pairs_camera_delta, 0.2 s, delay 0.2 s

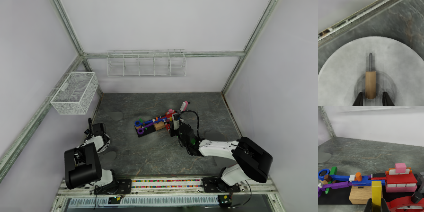R 80 104 833, -41 -49 77, 91 -27 31, 9. L -406 256 878, -46 33 82, 50 -67 55, 25. Camera 871, 1 -64 -77

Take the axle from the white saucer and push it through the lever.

R: position x=+0 y=+0 z=+0 rotation rx=+0.1 ry=-0.1 rz=+0.1 grip=-9 | L: position x=-5 y=+1 z=+4 rotation rx=-0.3 ry=+0.1 rz=+0.5 grip=+1
